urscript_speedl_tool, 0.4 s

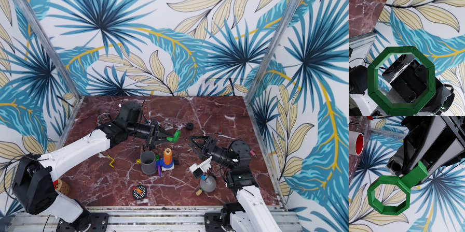R 77 610 351, -86 4 52, -13 -98 -13, 63. L -9 608 368, 95 31 -7, 30 -80 53, 15. Camera 883, 1 78 62, 100 -1 0

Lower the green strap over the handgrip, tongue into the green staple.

speedl(in_tool([-0.001, -0.001, 0.001, 0.00, 0.00, 0.01]), a=5) # right
rq_move(81) # right
speedl(in_tool([0.000, 0.003, 0.004, -0.01, 0.00, 0.01]), a=5) # left
rq_move(255) # left
